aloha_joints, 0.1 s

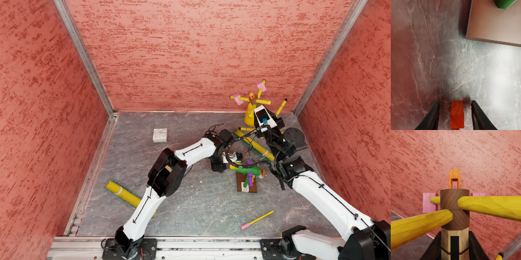R joints 19 68 49 28 5 -33, 396 -182 376, 96 25 15, 13 -83 54, 28. L joints -44 137 113 -53 10 41, 350 -71 19, 4 -26 -96, -100 -6 -2, 39. Camera -116 61 883, 63 -1 -77, 0 -100 1
[-0.770, 2.392, 1.968, -0.926, 0.167, 0.719, 0.42, 0.329, 1.187, 0.854, 0.486, 0.079, -0.568, 0.30]

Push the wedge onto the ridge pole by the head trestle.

[-0.769, 2.399, 1.963, -0.929, 0.171, 0.702, 0.20, 0.329, 1.187, 0.854, 0.486, 0.079, -0.568, 0.00]
